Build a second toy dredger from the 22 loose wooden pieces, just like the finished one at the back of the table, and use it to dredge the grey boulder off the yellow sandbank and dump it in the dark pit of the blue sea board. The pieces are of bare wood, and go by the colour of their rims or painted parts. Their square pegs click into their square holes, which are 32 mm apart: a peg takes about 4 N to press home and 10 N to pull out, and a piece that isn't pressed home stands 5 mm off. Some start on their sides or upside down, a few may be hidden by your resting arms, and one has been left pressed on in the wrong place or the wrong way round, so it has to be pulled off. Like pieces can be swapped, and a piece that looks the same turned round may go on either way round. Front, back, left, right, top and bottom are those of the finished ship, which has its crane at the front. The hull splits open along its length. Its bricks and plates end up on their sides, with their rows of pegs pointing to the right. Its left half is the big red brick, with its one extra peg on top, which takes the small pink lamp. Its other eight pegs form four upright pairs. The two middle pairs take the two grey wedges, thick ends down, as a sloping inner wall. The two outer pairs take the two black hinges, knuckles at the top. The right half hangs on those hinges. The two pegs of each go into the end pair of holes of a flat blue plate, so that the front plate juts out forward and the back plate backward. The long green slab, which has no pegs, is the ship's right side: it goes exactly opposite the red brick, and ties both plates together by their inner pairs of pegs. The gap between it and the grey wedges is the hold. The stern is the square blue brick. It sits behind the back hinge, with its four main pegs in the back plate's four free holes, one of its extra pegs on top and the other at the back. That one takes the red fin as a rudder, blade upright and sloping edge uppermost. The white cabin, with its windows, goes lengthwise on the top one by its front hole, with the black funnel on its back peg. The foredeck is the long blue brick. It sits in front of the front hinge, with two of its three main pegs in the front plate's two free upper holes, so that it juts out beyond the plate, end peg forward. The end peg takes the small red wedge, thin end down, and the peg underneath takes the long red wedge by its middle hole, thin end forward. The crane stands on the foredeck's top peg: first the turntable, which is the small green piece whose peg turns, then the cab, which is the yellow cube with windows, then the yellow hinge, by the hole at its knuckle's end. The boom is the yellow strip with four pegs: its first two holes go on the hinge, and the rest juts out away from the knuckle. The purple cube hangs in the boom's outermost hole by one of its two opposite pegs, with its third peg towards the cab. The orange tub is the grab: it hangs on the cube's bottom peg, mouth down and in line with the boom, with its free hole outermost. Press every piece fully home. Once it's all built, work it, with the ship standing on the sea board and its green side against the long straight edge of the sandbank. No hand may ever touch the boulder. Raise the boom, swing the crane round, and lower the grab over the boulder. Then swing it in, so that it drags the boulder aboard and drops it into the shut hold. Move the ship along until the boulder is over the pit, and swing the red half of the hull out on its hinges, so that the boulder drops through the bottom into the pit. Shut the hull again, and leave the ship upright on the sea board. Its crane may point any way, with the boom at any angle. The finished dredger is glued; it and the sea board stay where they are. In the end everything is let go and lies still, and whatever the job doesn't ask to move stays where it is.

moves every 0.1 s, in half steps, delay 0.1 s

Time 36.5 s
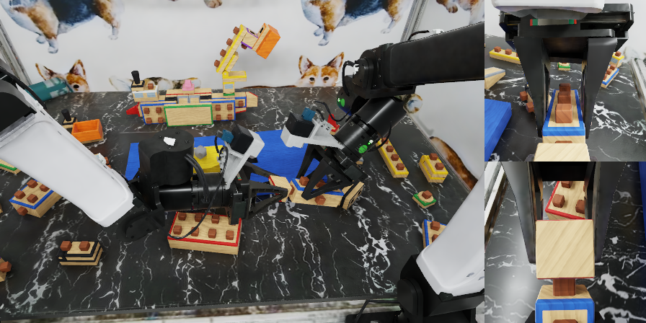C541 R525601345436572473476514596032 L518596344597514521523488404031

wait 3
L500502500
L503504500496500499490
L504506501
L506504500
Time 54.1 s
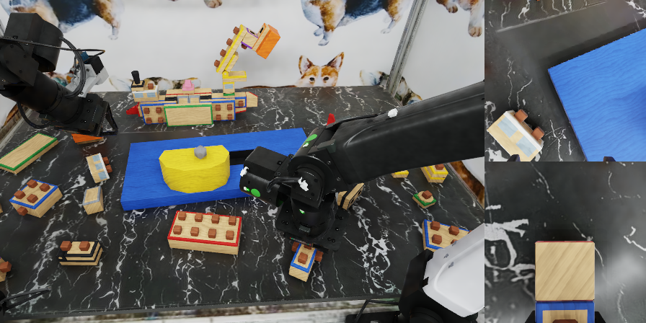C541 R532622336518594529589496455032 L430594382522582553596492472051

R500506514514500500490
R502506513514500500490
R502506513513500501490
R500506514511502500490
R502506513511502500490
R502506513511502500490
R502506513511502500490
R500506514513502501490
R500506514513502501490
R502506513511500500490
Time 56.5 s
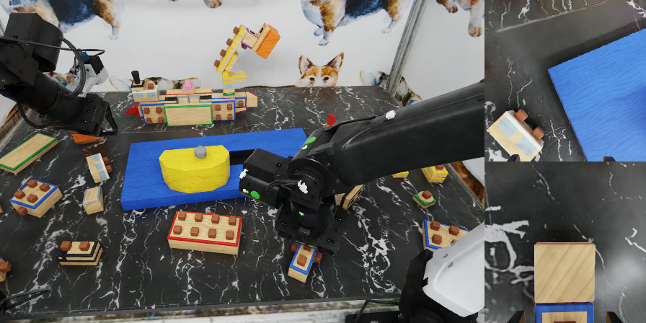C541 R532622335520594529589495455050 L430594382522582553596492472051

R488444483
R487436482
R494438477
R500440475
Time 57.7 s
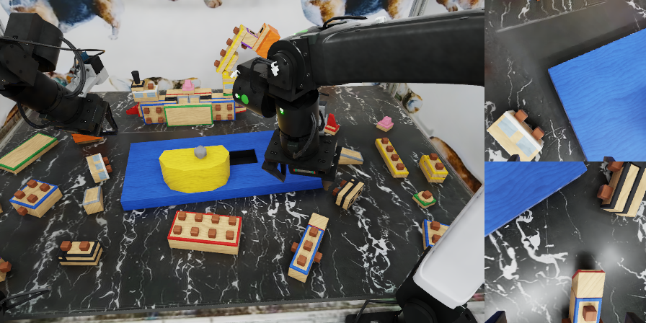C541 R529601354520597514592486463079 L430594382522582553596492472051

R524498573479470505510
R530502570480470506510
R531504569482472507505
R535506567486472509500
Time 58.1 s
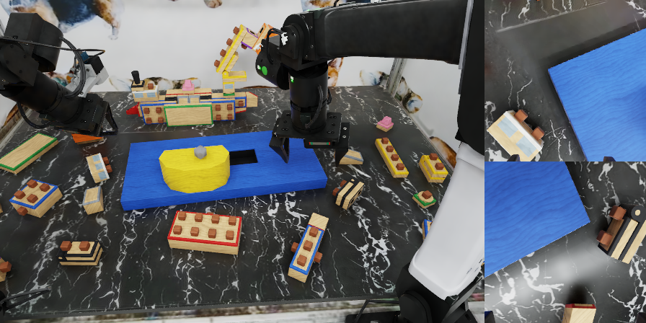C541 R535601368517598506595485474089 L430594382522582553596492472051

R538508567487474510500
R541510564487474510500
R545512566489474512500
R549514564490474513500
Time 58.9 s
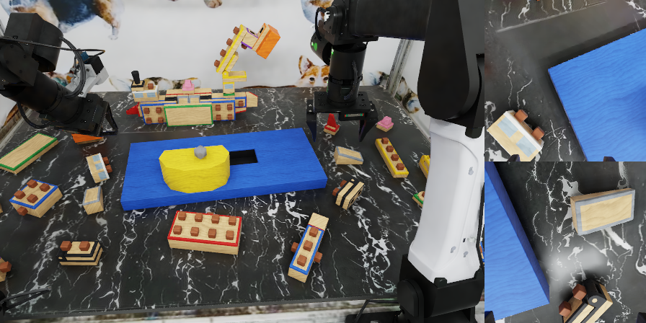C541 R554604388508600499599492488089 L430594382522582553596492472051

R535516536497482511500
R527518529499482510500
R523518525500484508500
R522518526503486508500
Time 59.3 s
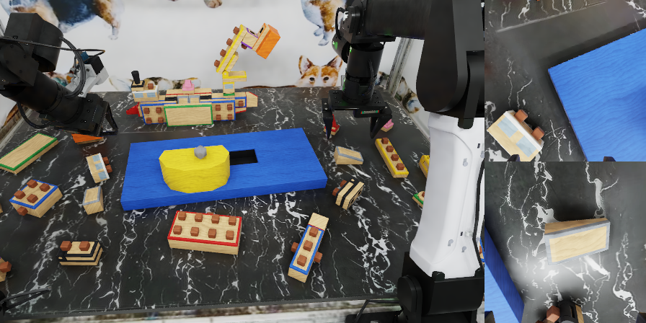C541 R560606391505600497600495494089 L430594382522582553596492472051

R522518526503490508500
R517516528504490507500
R512514528504490507500
R510514527506492506500
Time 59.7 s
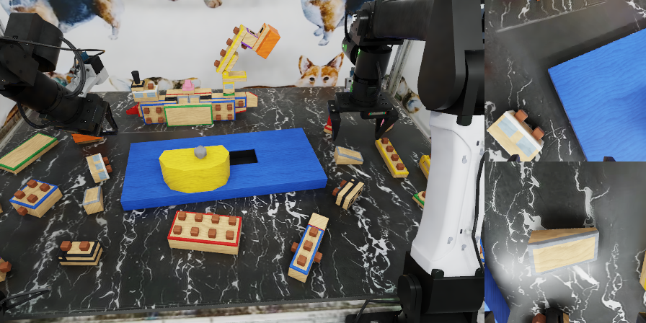C541 R564608392504600497600496497089 L430594382522582553596492472051

R512512525506494506500
R512512525506494506500
R510512524504494507500
R506510523506494506500
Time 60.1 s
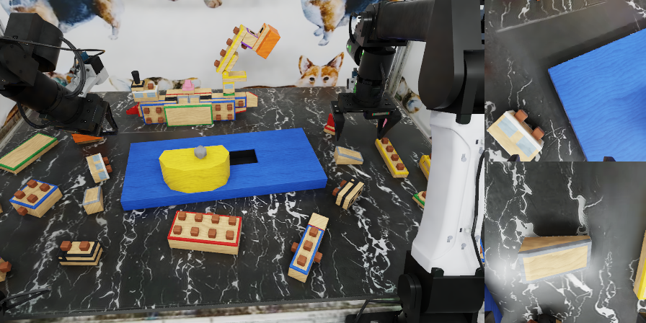C541 R566609393503600497600497498089 L430594382522582553596492472051

R502508518506496506500
R497506517506496506500
R497506517504496504500
R499506516504498504500
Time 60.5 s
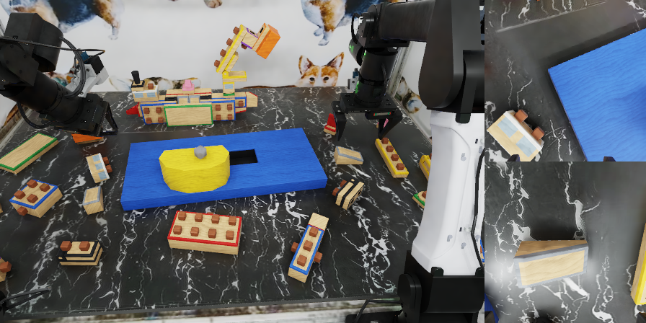C541 R566609394503600497600497499089 L430594382522582553596492472051

R499506516504498504500
R499506516504498504500
R499506516504498504500
R499506516504498504500
R499506516504498504500
R499506516504498504500
R499506513
R499504510
R500502506
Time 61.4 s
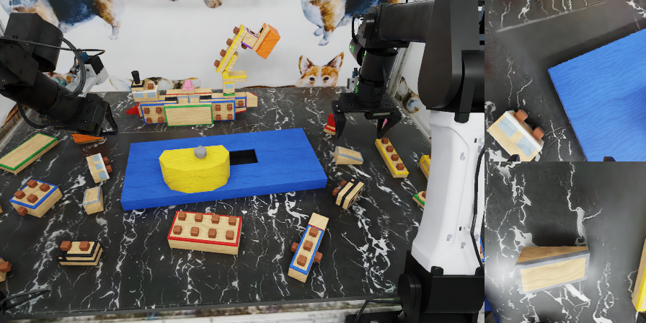C541 R566610395501600498600499499089 L430594382522582553596492472051

hold
hold
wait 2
R494526497
R490544496500502500500
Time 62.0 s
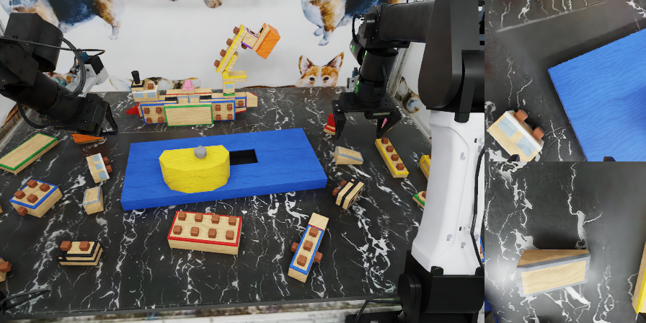C541 R566611396501600500600499500089 L430594382522582553596492472051

R489558492
R488552489499504501500
R493544496
R491538497
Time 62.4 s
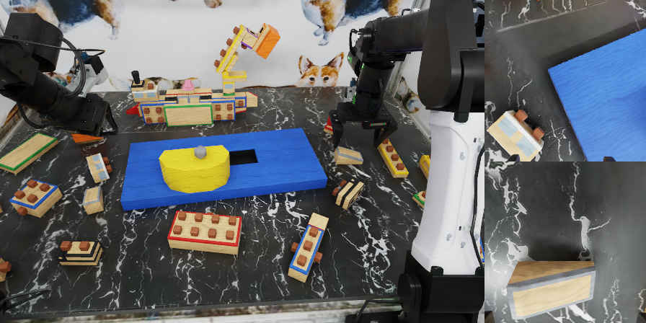C541 R566618395500600500600500499089 L430594382522582553596492472051

R493536499
R493534493
R494530492
R493528490
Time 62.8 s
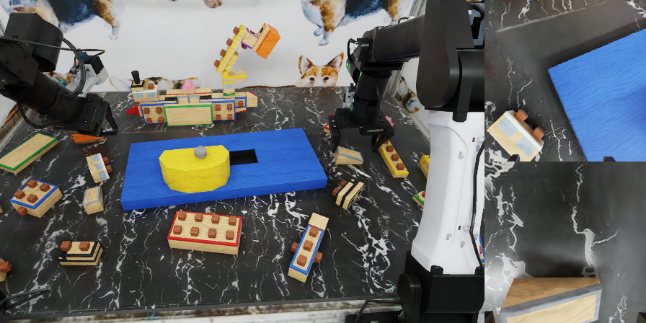C541 R566621396500600501600500499089 L430594382522582553596492472051

R493528490
R494526489
R493522487
R494520489
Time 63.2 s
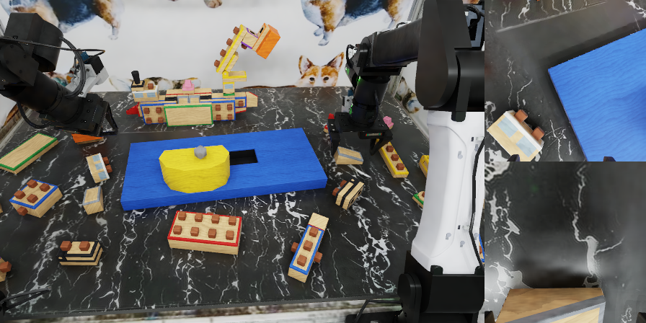C541 R566623396500600501600500499089 L430594382522582553596492472051

R493516487
R494514486
R493514485
R494514483
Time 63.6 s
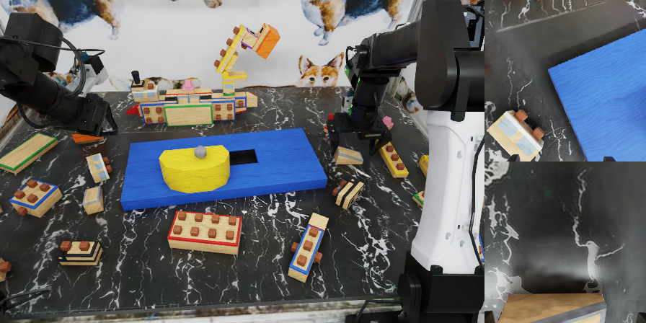C541 R566624397500600502600500499089 L430594382522582553596492472051

R494514483
R493512485
R493512485
R494510486
R494510486
R493512485
R493512485
R494512486
R493512485
R493512485
R493510485
R494510486
R493510485
R493512485
R493512485
R493510485
R493510485
R493510485
R493510485
R493510485
R493510487
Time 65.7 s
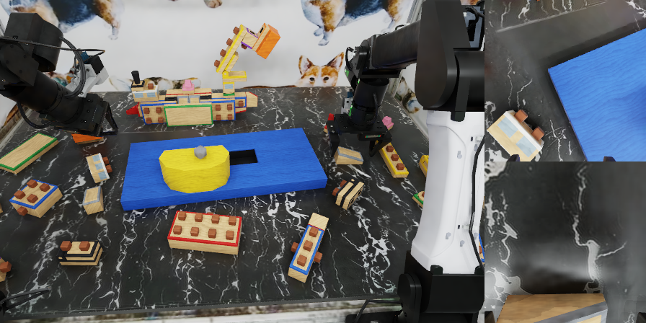C541 R566624396500600501600500498089 L430594382522582553596492472051

R494506492
R497502494
hold
hold
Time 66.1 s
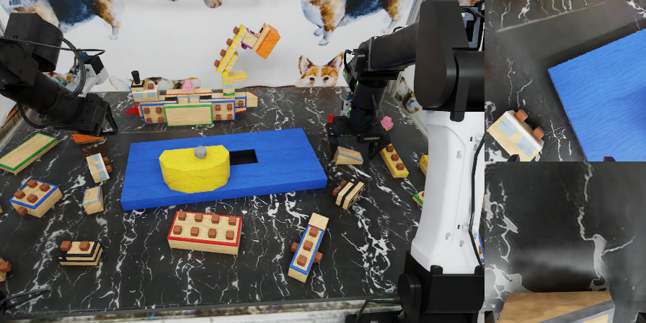C541 R565625395500600499600500497089 L430594382522582553596492472051

hold
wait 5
R499500501500500500460
R499500501500500500460
R500500500500500500460
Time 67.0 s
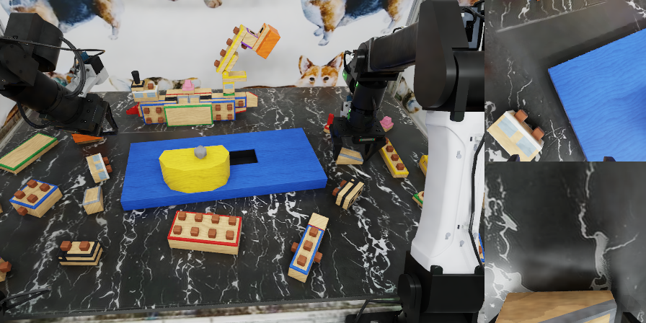C541 R565625395500600499600500498063 L430594382522582553596492472051

R501498501501500499460
R501498501501500499460
R501498501501500499460
hold
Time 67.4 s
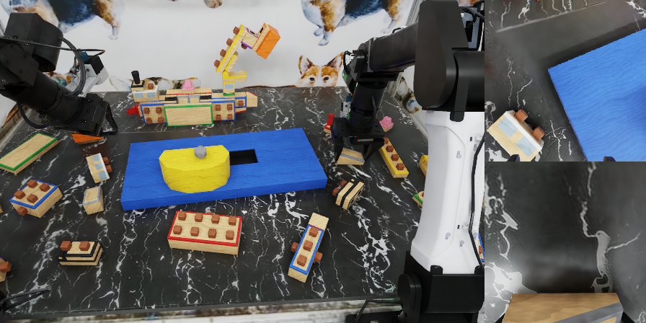C541 R565625394500600499600500498063 L430594382522582553596492472051

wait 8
R500486503
R499474501
R500454503
R500434503
R488398513503494500490
R475370517503490500490
R446362507500478500490
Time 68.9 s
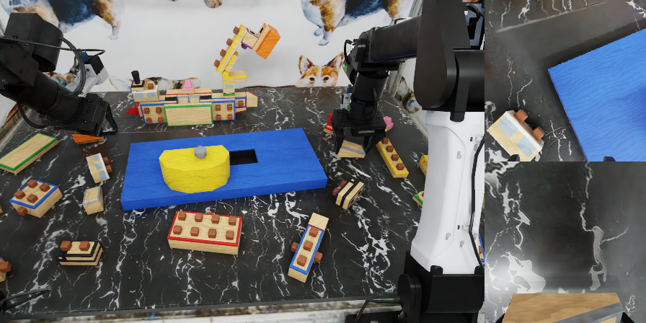C541 R562612399500600503600500500063 L430594382522582553596492472051

R426372487494470500490
R410398458489460497490
R404414447486454497490
R414434442486456497490
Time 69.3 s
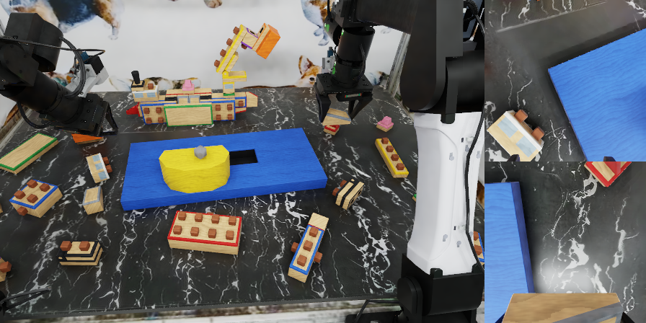C541 R545596398499600503598500520063 L430594382522582553596492472051

R427444446489460497490
R441456452491464497490
R441462457494464497490
R436460463500464500490
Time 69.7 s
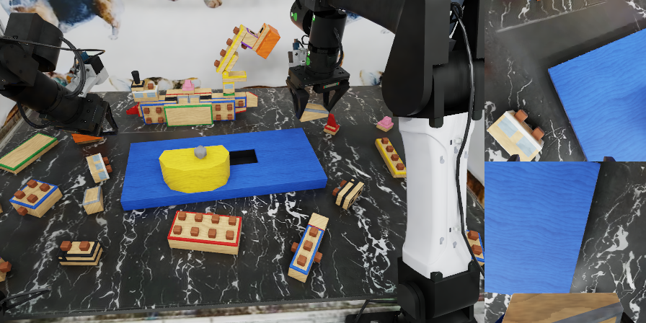C541 R534592392500600500593500536063 L430594382522582553596492472051

R439460469503466500490
R437464467504464501490
R436462469506464503490
R443464470507466501490
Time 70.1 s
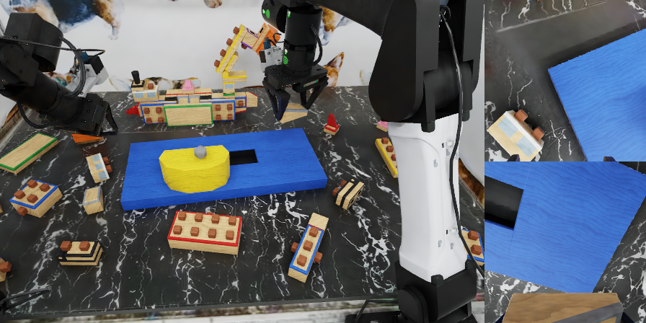C541 R520589387499600502584500554063 L430594382522582553596492472051

R439462466507466501490
R438464460507464501490
R447466460506466503490
R448470453504464501490
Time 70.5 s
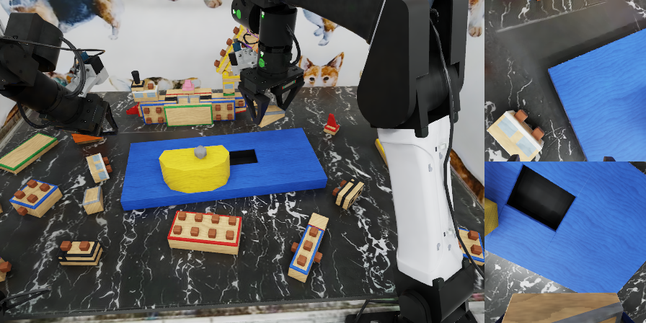C541 R510587381498600503574500567063 L430594382522582553596492472051

R450470449504464501490
R454472450504466501490
R458478440501464499490
R463486434500464497490
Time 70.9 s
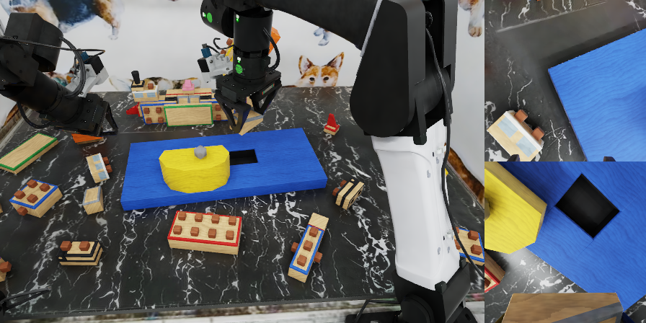C541 R500585373496600504562499579063 L430594382522582553596492472051

R472490437499466496490
R475498431496464493490
R476502430496464493490
R485504432494468492490
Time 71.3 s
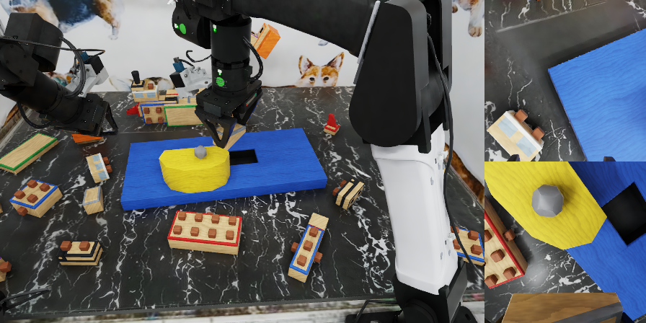C541 R492588360499600500545500589063 L430594382522582553596492472051

R482512435497466494490
R479518438500466497490
R476522441501466499490
R475532448503468503490
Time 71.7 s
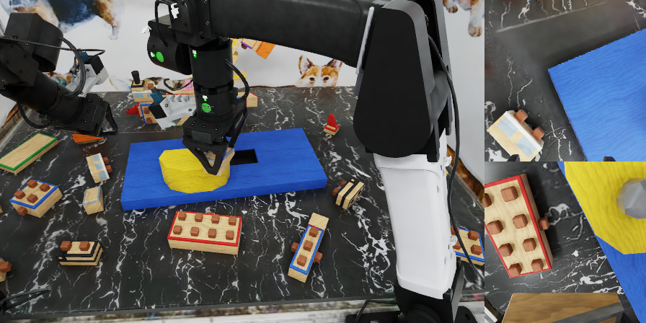C541 R489593349503600497529502596063 L430594382522582553596492472051

R478542457504472504490
R485546463506474506490
R486528480506482508490
R490522490506486508490
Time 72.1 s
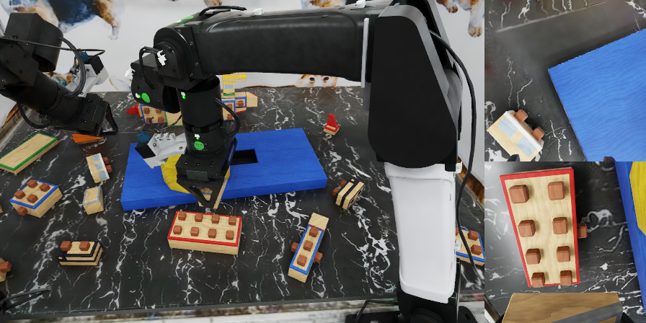C541 R488601341505600497519502598063 L430594382522582553596492472051

R496518499506492508490
R503520497504492507490
R501518496503492506490
R499512499504492507490
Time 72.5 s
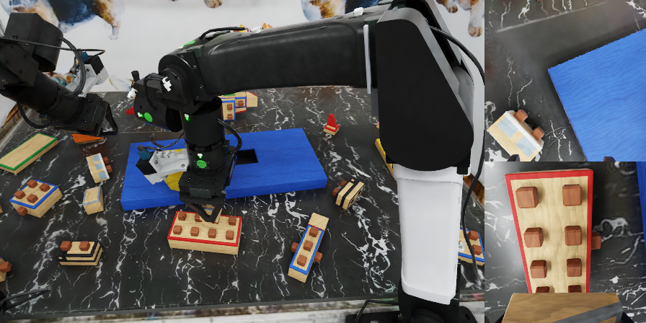C541 R488607340503600498516502599063 L430594382522582553596492472051

R499506499503494506490
R499504499504494504490
R500502497504494504490
R503504497503494503490
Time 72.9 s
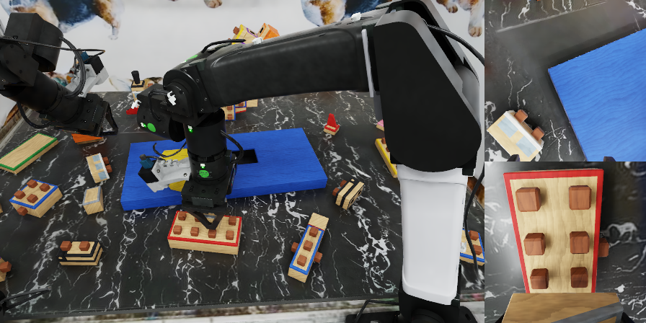C541 R488610339503600499515501599063 L430594382522582553596492472051

R504502499503494503490
R501496501503496503490
R500492503
R500488503
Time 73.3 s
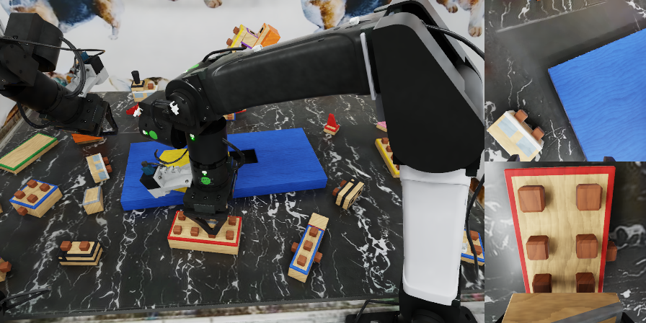C541 R488612339502600499515501599063 L430594382522582553596492472051

R503488503
R503488503
R503488503
R504488501
R504488501
R504488501
R504488501
R504488501
R504490501
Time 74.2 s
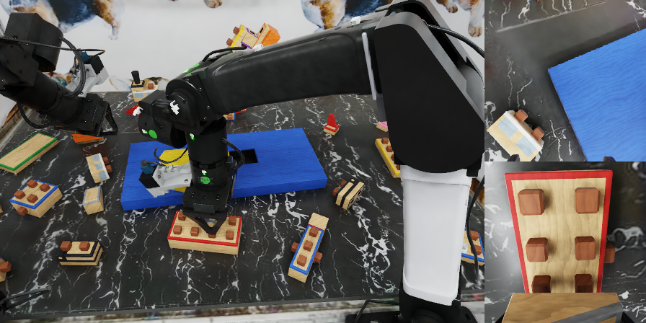C541 R488611339501600500514500599063 L430594382522582553596492472051

R504494501
R504498499
R504500499
R504500499
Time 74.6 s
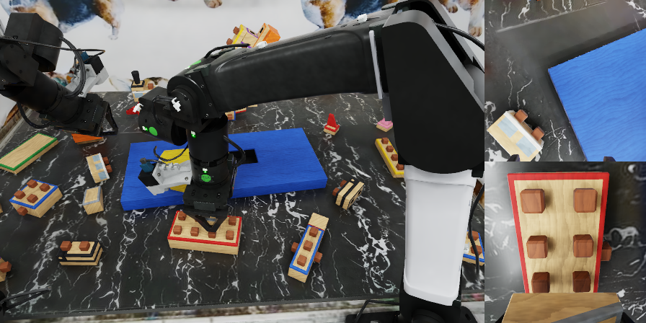C541 R488610339501600500513500599063 L430594382522582553596492472051

R504500499
R504500499
hold
hold
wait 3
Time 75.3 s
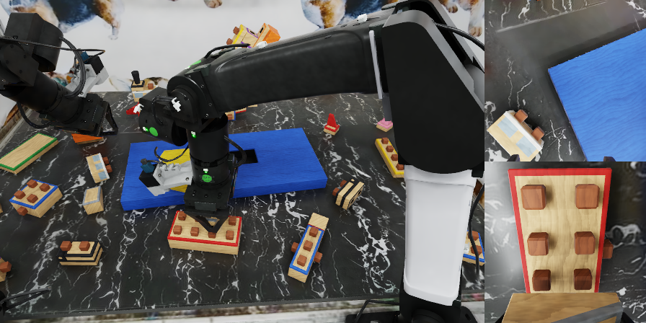C541 R489610339501600500513500599063 L430594382522582553596492472051

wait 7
R497506500
R494512500499498501490
R493518499
R492520500
R493524502
R493528502
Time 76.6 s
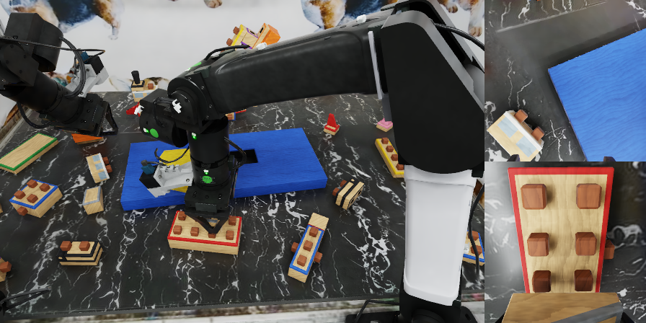C541 R488611339501600500513500599063 L430594382522582553596492472051

R494528500
R494524500
R493520502
R493518502
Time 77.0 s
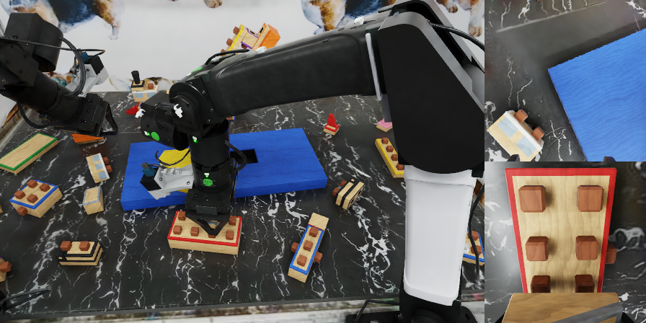C541 R488612339501600500513500599063 L430594382522582553596492472051

R494518500
R497518500
R497518500
R497518500
R494518500
R494518500
R494518500
R494518500
R496518499
R497516500
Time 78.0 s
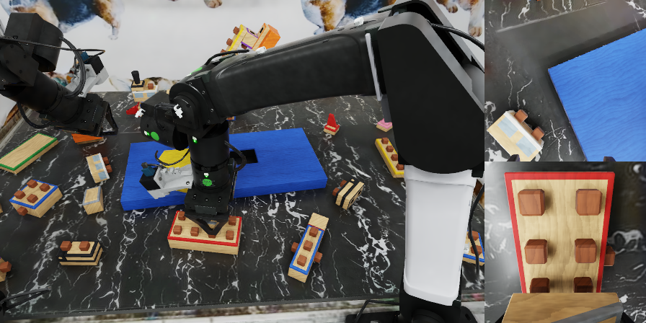C541 R488613339500600501513499599063 L430594382522582553596492472051

R499514499
R499512499
R499510499
R499510499
R500510497
R500510497
R500510497
R500510497
R500510497
R500510497
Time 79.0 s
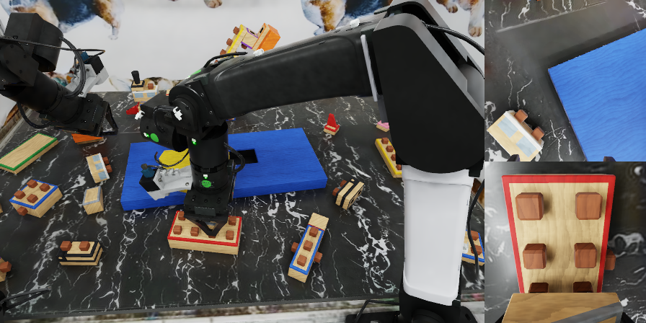C541 R488614339501600500513500599063 L430594382522582553596492472051

R500508497
hold
hold
hold
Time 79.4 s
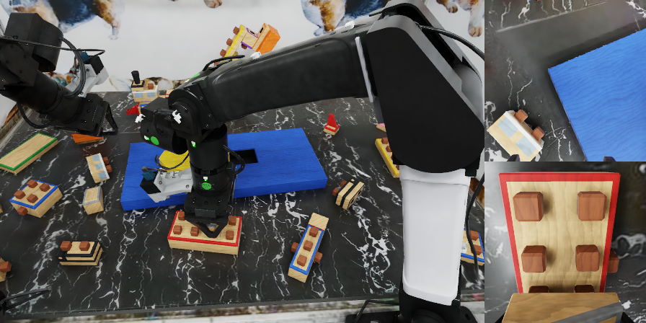C541 R488615339501600500512500599063 L430594382522582553596492472051

hold
R497500497
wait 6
R499502499
R500504500
R500504500
R500506500
R500506500
R501506499
R501508499
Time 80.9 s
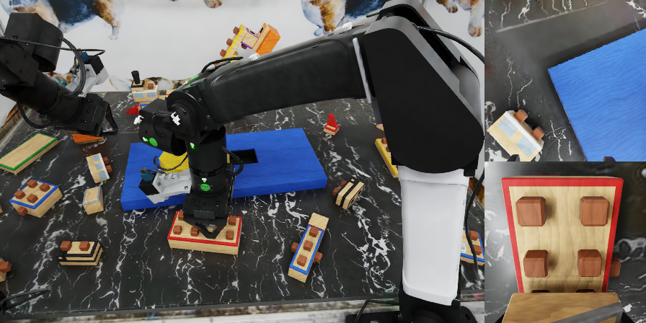C541 R487615339501600500512500599063 L430594382522582553596492472051

R503510497
R501510499
R501512499
R501510499
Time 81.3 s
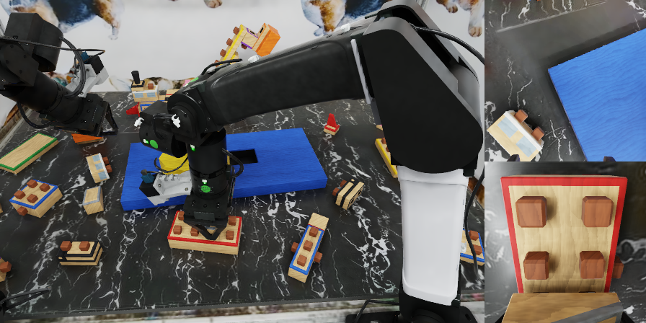C541 R487616339501600500512500599063 L430594382522582553596492472051

R500508500
R500504500
R500504500
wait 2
R508518497497500494490
R514528494496500490490
R518536493494500489490
R520540491493500487490
